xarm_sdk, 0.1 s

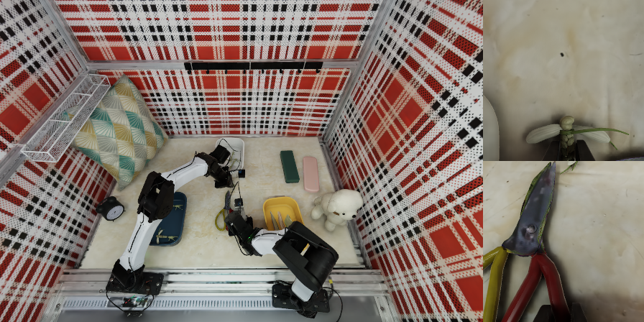R 276 -49 15, 67 27 -69, 28 -95 -10, 13. L 443 -3 18, 8 -42 -90, -100 -6 -6, 10. Camera -72 -103 892, 61 5 -79, 8 -100 0
right.set_servo_cartesian([275.7, -48.9, 14.6, -171.5, -45.5, 10.2])
right.set_gripper_position(124)
left.set_servo_cartesian([443.3, -2.9, 17.9, -176.1, -25.0, -87.9])
left.set_gripper_position(100)

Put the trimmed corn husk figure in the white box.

right.set_servo_cartesian([275.7, -48.9, 14.5, -171.6, -45.5, 10.3])
right.set_gripper_position(0)
left.set_servo_cartesian([452.4, 13.4, 118.7, -171.3, -31.4, -71.3])
left.set_gripper_position(79)
